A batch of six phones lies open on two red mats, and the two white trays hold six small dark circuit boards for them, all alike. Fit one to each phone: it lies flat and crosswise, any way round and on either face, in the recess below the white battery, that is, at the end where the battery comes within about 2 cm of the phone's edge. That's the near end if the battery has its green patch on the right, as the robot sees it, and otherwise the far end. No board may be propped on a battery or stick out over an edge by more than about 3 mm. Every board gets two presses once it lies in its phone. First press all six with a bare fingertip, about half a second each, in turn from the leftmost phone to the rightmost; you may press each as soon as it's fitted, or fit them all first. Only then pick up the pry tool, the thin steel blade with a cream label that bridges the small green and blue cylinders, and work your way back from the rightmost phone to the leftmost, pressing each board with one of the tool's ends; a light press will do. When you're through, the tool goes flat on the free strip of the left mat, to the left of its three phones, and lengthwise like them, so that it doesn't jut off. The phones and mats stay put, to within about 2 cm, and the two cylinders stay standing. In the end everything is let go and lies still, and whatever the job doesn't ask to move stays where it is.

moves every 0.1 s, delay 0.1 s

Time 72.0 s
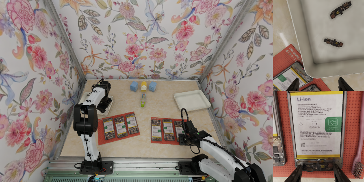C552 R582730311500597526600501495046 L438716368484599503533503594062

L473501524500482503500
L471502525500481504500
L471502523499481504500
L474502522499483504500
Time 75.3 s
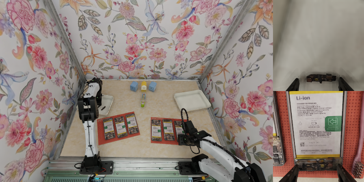C552 R582731311500597525600501495056 L416732387475597493482502598062

L499503503
L500502501
R500492501 L500502500
R500486501 L500502500
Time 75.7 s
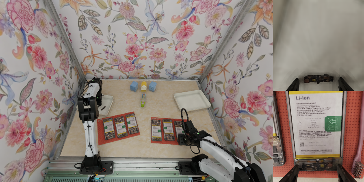C552 R582731311500597525600501495056 L416732387475597495481500598062

R500486501 L500502500
R498482504 L500502500
R499483503 L500502500
R499483503
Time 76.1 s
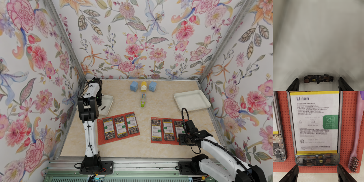C552 R582728311501597524600501494056 L416732387475597495481500598062

R499484503 L500502500
R498485503 L500502500
R498485502 L500502500
R498484503
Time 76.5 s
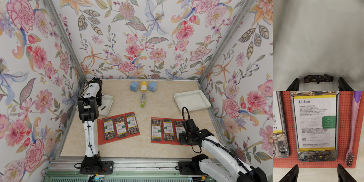C552 R582725311501597524600501494056 L416732387475597495481500598062

R498485503
R498488503
R498491503 L500502500
R498493503 L500502500
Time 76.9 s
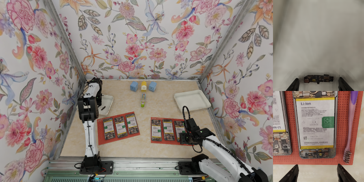C552 R582723311501597524600501494056 L416732387475597495481500598062

R498492504 L500502500
R498493504
R499495503
L500502500
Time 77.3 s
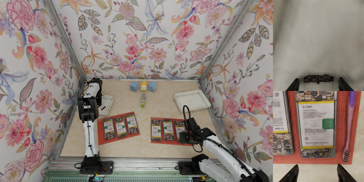C552 R582721311500597525600501494056 L416732387475597495481500598062

hold
L500502500
L500502500500500499478
L500502500500500499478
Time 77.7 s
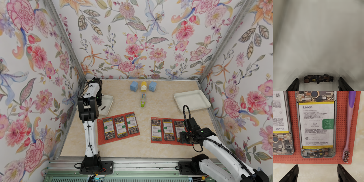C552 R582721311500597525600501494056 L416732388475597495481500598058

L501502497499500499488
L501502497499500499495
L501502498499500499495
L501502498499500499495
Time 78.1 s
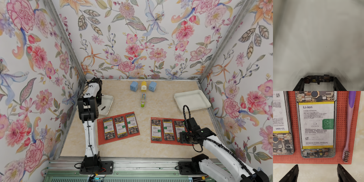C552 R582721311500597526600501495056 L415732388474597496481499598046

L501490498499501499505
L501478498
L501462498499509499500
L502446500500517499500
L509439497500524499500
L516431495501527499500
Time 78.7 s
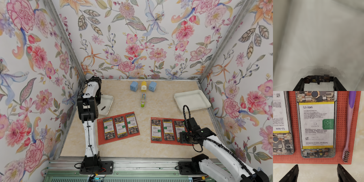C552 R582721311500597526600501495056 L415727387475597494488503599046

L528435492503528499500
L538444490505528499500
L538460490504523499500
L540473492504522499500
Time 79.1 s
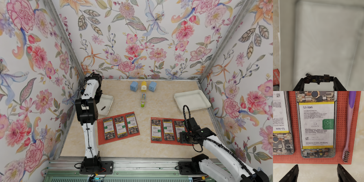C552 R582721311500597526600501495056 L421715384475597499511504599046

L540480494505522499500
L533482495505519499500
L537477497507520499500
L540475498509521498500
